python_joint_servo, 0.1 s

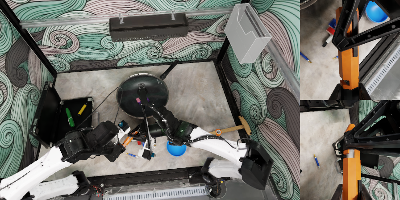R joints 51 71 46 -4 -34 -98, 158 41 228, 3 92 -40, 16 39 91, 21. L joints -60 61 65 -67 4 -16, 111 91 221, 18 -42 -89, -72 -67 18, 22. Camera -116 -31 968, 52 -2 -86, -9 -100 -3
right.servo_j([0.891, 1.246, 0.807, -0.063, -0.602, -1.704])
right.gripper.move(0.021)
left.servo_j([-1.045, 1.056, 1.131, -1.172, 0.065, -0.285])
left.gripper.move(0.022)

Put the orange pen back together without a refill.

right.servo_j([0.893, 1.247, 0.811, -0.068, -0.602, -1.698])
right.gripper.move(0.042)
left.servo_j([-1.047, 1.051, 1.126, -1.158, 0.061, -0.279])
left.gripper.move(0.000)
